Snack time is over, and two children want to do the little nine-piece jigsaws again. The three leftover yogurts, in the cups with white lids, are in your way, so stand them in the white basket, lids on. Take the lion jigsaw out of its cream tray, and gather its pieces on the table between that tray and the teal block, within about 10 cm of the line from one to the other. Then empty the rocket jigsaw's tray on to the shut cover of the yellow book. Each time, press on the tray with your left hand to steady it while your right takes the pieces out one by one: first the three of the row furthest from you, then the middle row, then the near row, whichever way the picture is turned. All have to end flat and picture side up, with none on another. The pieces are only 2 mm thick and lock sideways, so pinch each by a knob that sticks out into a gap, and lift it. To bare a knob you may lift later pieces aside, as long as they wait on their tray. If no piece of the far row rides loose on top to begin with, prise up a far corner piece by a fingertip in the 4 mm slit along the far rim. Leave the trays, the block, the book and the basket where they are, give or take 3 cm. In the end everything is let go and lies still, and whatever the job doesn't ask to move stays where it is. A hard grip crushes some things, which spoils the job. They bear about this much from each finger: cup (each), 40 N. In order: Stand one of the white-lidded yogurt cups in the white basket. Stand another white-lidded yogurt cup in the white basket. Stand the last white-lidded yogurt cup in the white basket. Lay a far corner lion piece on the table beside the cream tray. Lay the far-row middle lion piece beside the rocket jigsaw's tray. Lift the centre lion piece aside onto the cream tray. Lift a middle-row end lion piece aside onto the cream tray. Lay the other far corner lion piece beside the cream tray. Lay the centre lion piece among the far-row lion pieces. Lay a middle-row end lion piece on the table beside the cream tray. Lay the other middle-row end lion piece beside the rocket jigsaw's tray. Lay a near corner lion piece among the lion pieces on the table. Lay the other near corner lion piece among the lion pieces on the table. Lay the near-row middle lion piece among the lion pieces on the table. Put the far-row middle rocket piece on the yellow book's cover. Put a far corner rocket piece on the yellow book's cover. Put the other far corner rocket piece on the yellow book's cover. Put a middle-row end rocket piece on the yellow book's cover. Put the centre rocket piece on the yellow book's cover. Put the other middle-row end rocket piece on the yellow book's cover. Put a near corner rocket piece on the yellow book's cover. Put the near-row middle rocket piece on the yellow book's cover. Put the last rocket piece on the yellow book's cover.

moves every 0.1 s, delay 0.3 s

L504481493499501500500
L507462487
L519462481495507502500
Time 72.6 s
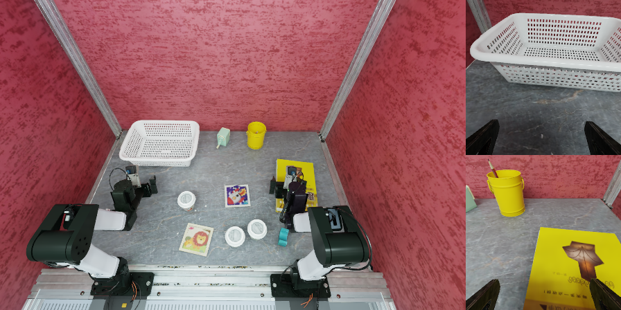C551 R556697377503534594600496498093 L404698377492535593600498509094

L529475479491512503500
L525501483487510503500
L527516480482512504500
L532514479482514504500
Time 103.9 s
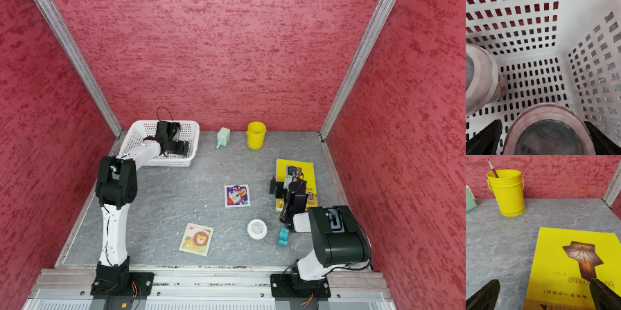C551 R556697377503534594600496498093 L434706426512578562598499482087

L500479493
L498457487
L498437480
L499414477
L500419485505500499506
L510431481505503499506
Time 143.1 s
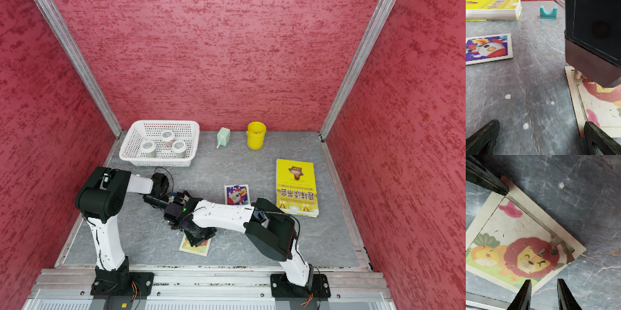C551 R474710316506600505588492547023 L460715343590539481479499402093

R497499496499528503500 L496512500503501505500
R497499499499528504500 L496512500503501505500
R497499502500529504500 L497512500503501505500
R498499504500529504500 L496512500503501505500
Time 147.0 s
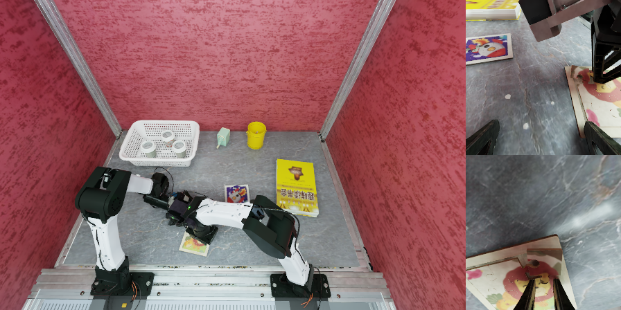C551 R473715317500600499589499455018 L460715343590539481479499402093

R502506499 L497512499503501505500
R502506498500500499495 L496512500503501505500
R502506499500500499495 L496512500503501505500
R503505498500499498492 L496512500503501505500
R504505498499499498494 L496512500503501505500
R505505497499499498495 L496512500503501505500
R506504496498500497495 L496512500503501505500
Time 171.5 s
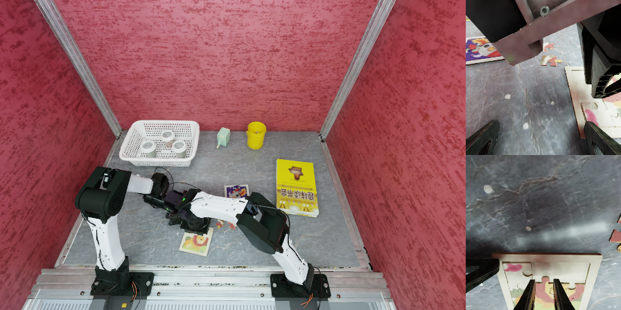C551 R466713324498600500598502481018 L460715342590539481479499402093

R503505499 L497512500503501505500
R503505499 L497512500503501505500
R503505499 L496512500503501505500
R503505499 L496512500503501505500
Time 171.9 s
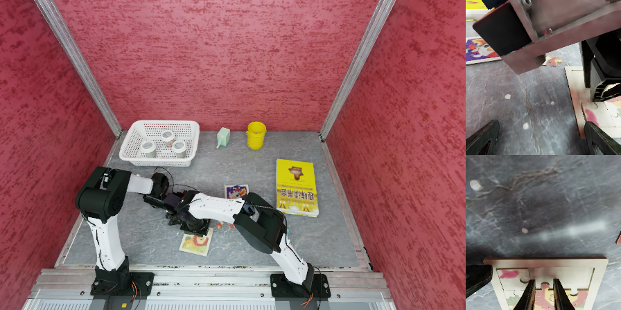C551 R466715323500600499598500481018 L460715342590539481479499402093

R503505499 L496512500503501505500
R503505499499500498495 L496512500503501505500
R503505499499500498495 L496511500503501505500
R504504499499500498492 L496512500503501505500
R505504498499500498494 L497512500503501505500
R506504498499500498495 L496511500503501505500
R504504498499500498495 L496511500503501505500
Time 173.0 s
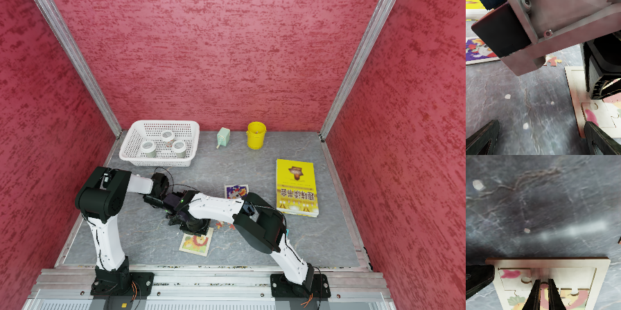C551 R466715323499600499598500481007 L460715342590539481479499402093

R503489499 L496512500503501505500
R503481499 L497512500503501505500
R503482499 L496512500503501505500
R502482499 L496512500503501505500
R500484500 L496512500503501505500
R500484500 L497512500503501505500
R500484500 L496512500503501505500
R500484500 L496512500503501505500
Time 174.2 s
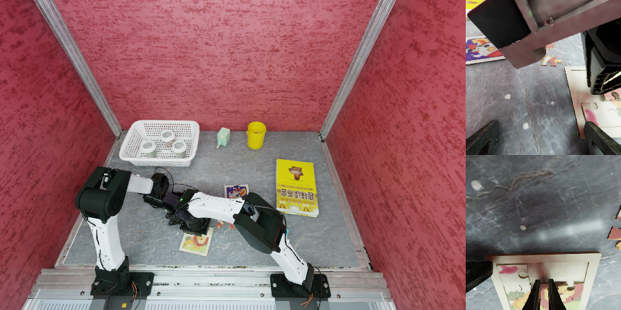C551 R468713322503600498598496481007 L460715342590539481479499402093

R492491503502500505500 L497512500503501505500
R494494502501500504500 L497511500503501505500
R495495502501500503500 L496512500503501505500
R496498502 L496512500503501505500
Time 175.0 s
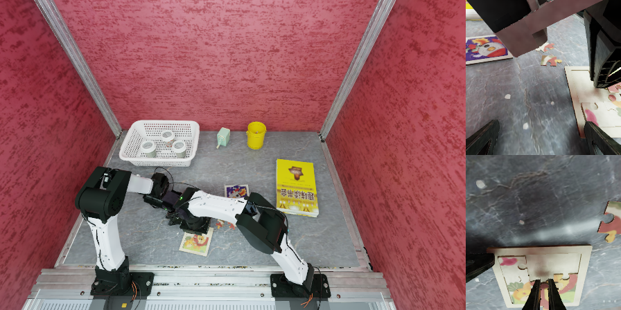C551 R467711323502600498598498481007 L460715342590539481479499402093

L496511500503501505500
L496511500503501505500
L497512500503501505500
R507504494 L497512500503501505500
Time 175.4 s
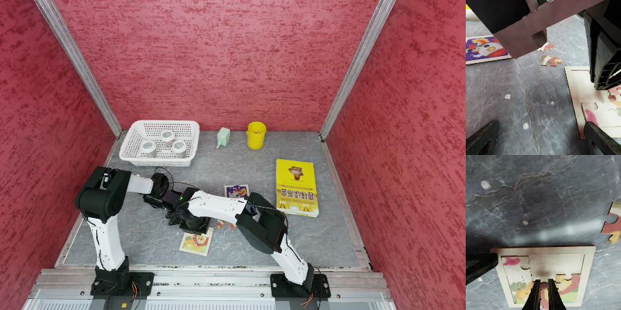C551 R467711323501600498598499480007 L460715342590539481479499402093

R512507490 L496512500503501505500
R517509486500500498500 L496512500503501505500
R513508488 L496512500503501505500
R507510493 L496511500503501505500
R505512496 L496512500503501505500
R506511497 L496512500503501505500
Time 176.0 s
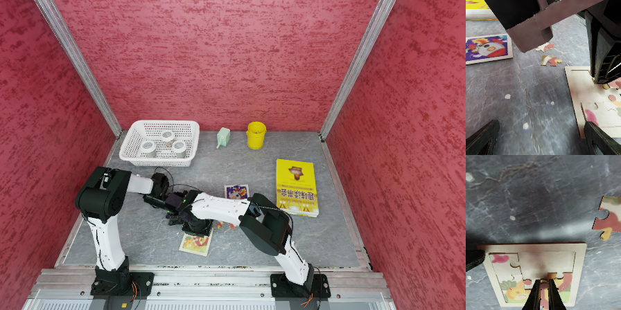C551 R470712320501600498598499482007 L460715342590539481479499402093

R506509497 L497512500503501505500
R506507497 L497512500503501505500
R507507497 L496512500503501505500
R507507497499501498514 L496512500503501505500
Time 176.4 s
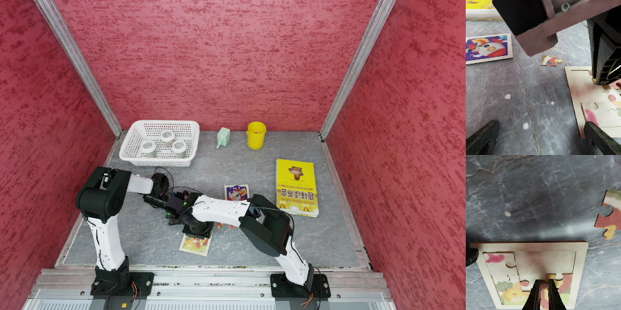C551 R469713320500600499598500482007 L460715342590539481479499402093

R507507497499501497511 L496512500503501505500
R506505497500501498507 L496512500503501505500
R503503499 L496512500503501505500
R503502499 L496512500503501505500
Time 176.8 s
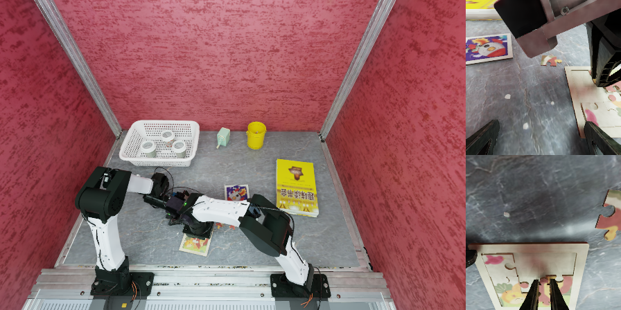C551 R470714319501600499598499481019 L460715342590539481479499402093

L497512500503501505500
R500496501 L496512500503501505500
R501493501 L496512500503501505500
R501488501 L496512500503501505500
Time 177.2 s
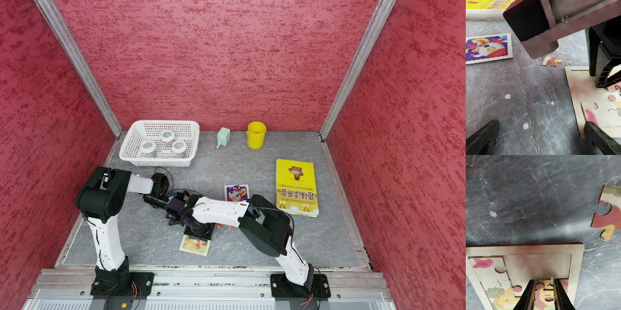C551 R471715319502600498598498481019 L460715342590539481479499402093

R501482501 L497512500503501505500
R501484501 L496512500503501505500
R499487502 L496511500503501505500
R499492501 L496511500503501505500
R500494501 L497512500503501505500
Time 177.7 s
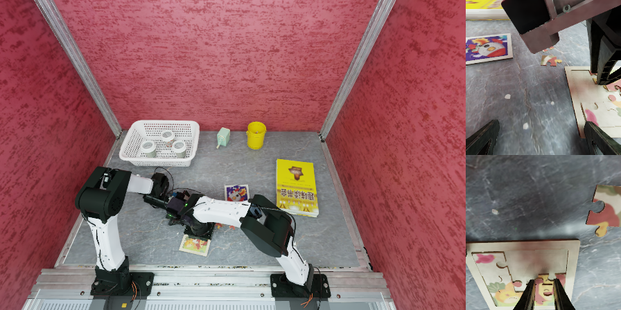C551 R471712319501600498598498480019 L460715342590539481479499402093

R500495502 L496512500503501505500
R499495502 L496511500503501505500
R499495502 L496512500503501505500
R499497502 L497512500503501505500
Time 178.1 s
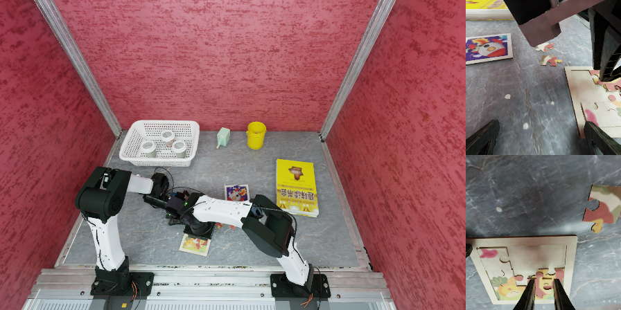C551 R471711318502600498598498480019 L460715342590539481479499402093

L496512500503501505500
L496512500503501505500
L496512500503501505500
L496512500503501505500
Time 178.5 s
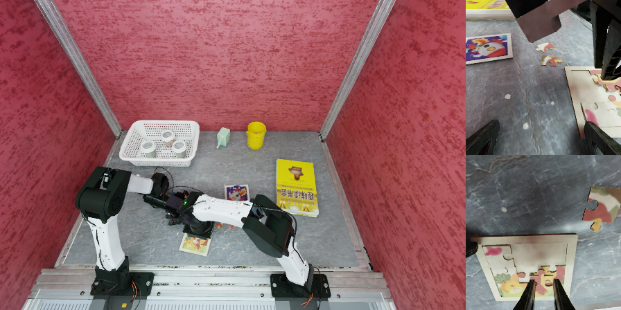C551 R471710319502600499598498480019 L460715342590539481479499402093

L496512500503501505500
R500500497500492500500 L496511500503501505500
R501500493500483500500 L497512500503501505500
R501500490500476500500 L497512500503501505500
R501500489500472500500 L496511500503501505500
R503502489500470500500 L496512500503501505500
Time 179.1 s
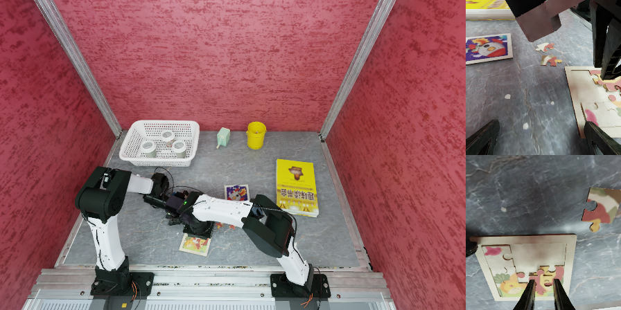C551 R471710319502600499599498485019 L460715342590539481479499402093

R504505491500470500500 L496512500503501505500
R503506492500469500500 L496512500503501505500
R500505494500469500500 L496511500503501505500
R498504495500469501500 L496511500503501505500
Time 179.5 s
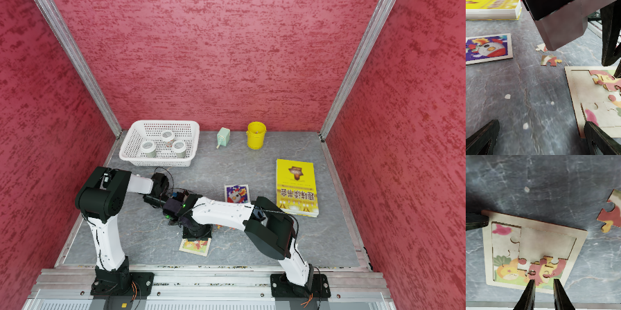C551 R471709315501600499599499511019 L460715342590539481479499402093

R498504496500468501500 L496512500503501505500
R497504498500468501500 L496512500503501505500
R496504499500468501500 L496511500503501505500
R494504501500468501500 L497512500503501505500
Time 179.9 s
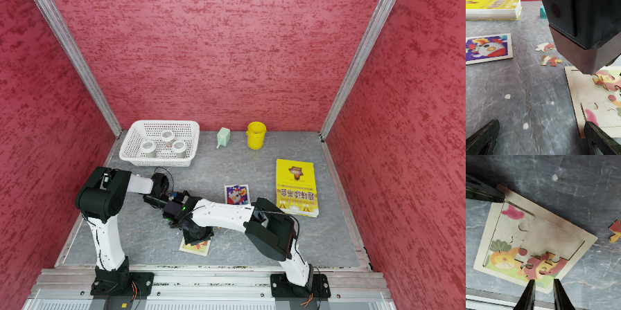C551 R471709314502600500592499539019 L460715342590539481479499402093

R492504503500468502500 L497511500503501505500
R490504505500468502500 L496511500503501505500
R489506507499468501500 L496511500503501505500
R489508509499469500500 L496512500503501505500
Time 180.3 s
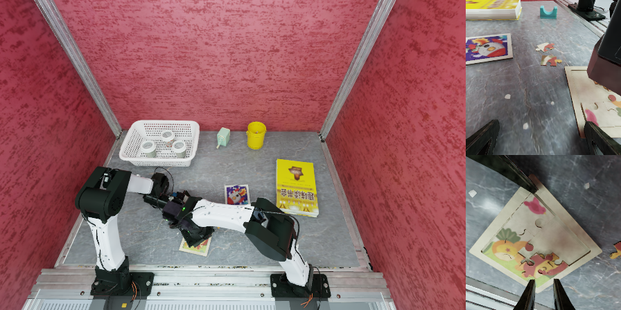C551 R470709314501600500577499564019 L460715342590539481479499402093

R491512509499469499500 L496512500503501505500
R495516507498469498500 L496512500503501505500
R497516508498469497500 L496511500503501505500
R498515507498478497500 L497512500503501505500
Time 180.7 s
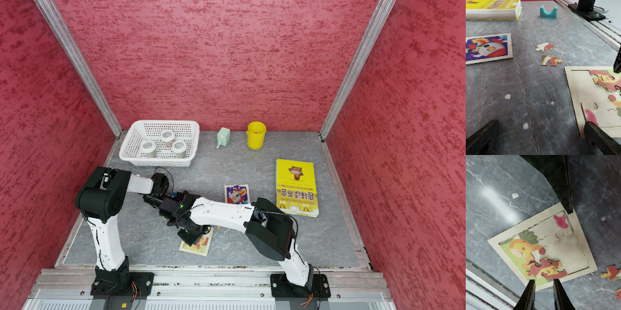C551 R466706316497600502554500584019 L460715342590539481479499402093

R498516503497484498500 L496512500503501505500
R499519500497488498500 L496512500503501505500
R498522499497489498500 L496511500503501505500
R497523498497491498500 L497512500503501505500
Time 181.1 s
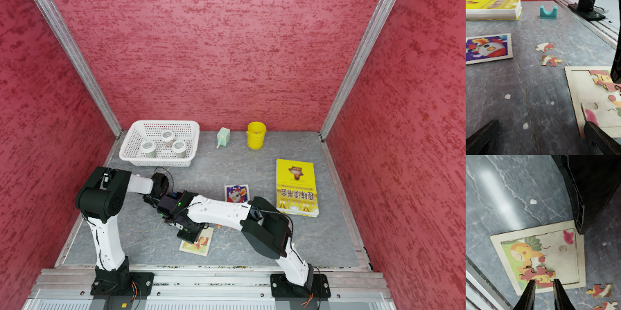C551 R465707318497600502533499594019 L460715342590539481479499402093

R497521498497494498500 L497512500503501505500
R498519499497496498500 L496511500503501505500
R498516500497498499500 L496511500503501505500
R498515500497499499500 L496512500503501505500
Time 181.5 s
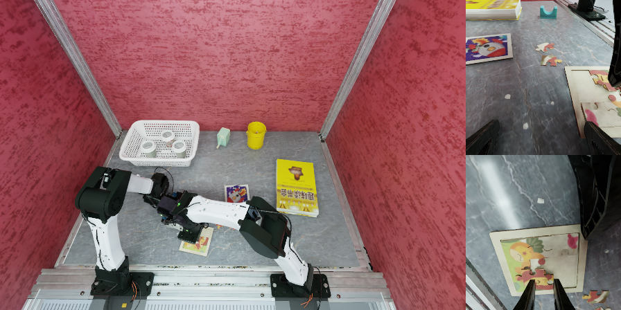C551 R465709318499600501525499597019 L460715342590539481479499402093

R498515500497499499500 L496512500503501505500
R498515500497499499500 L496512500503501505500
R498513500 L496512500503501505500
R497507500 L496512500503501505500
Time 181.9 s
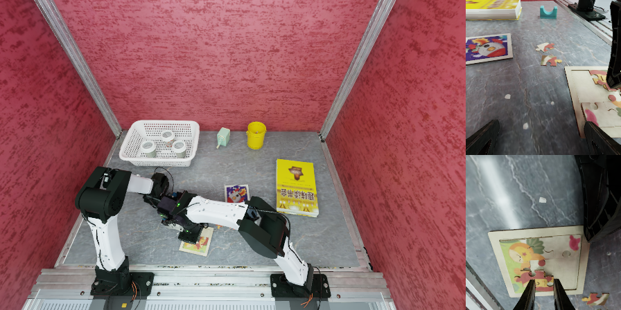C551 R465709318500600501523499597019 L460715342590539481479499402093

R497502499 L496512500503501505500
L496512500503501505500
L497512500503501505500
L497511500503501505500
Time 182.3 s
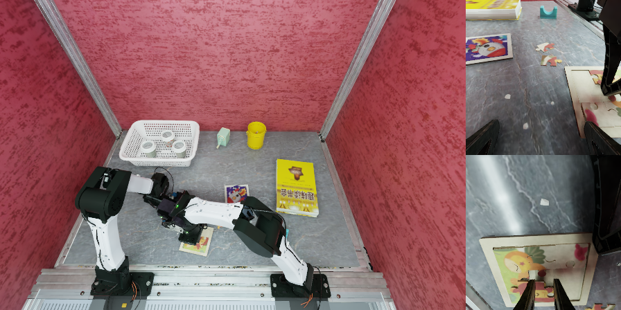C551 R465713318501600500522500598019 L460715342590539481479499402093

L496512500503501505500
L496512500503501505500
L496511500503501505500
R502504500500502499500 L496511500503501505500
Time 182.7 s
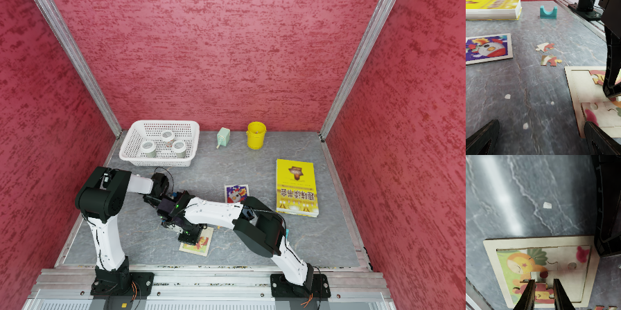C551 R464713318500600499522501598019 L460715342590539481479499402093

R503509499499503497500 L496512500503501505500
R503512498499503497500 L496512500503501505500
R504513498499503496500 L497512500503501505500
R503508499499502498500 L496512500503501505500
R503505499 L496512500503501505500
R502505499 L496511500503501505500
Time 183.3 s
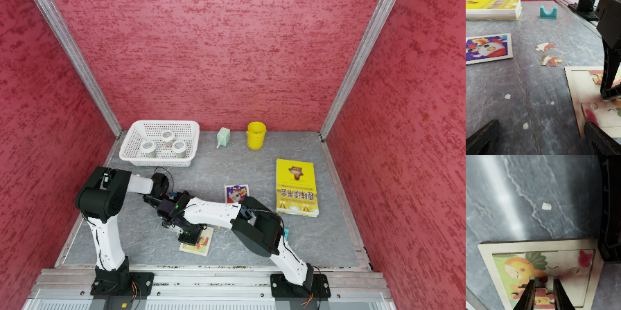C551 R464715318502600498523501597019 L460715342590539481479499402093

R503505499 L497511500503501505500
R503505498 L496512500503501505500
R503505498 L496512500503501505500
R503505498500501498495 L496512500503501505500
R503505499500501498495 L496511500503501505500
R503504499500501498492 L496511500503501505500
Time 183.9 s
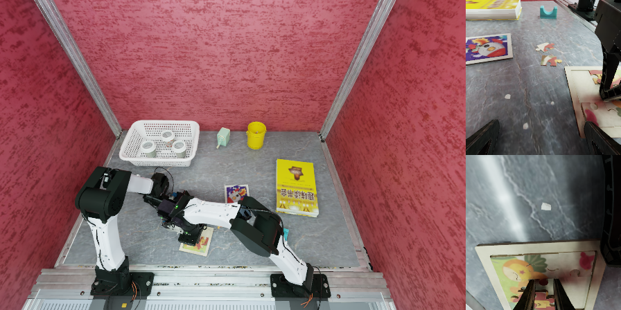C551 R464715318502600498524501597019 L460715342590539481479499402093

R503504500500500498493 L496512500503501505500
R503504501501500498495 L497512500503501505500
R503503500501500498495 L497512500503501505500
R503503500501500499495 L496512500503501505500
